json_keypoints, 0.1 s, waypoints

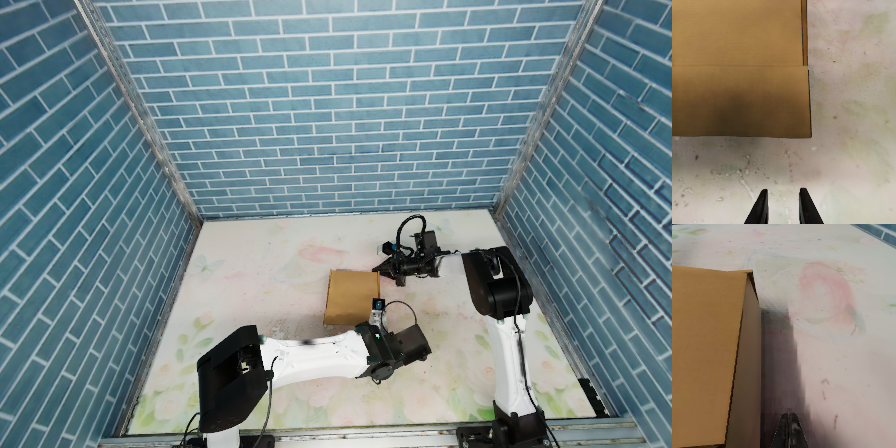R 469 -76 23, 18 90 -40, 98 -20 -1, 0. L 205 -37 89, 55 -5 -83, -8 -100 0, 20. Camera -115 43 857, 69 0 -72, -3 -100 -3
{"right": {"points": [447.8, -183.2, 71.3, 459.3, -73.6, 22.9, 478.9, -77.5, 22.7]}, "left": {"points": [138.9, -31.0, 189.0, 203.6, -56.5, 89.3, 206.8, -16.7, 89.2]}}

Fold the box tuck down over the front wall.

{"right": {"points": [442.2, -182.7, 73.3, 454.8, -73.1, 25.1, 474.3, -77.3, 24.9]}, "left": {"points": [161.3, -31.0, 188.6, 213.8, -56.2, 81.8, 217.3, -16.7, 81.5]}}
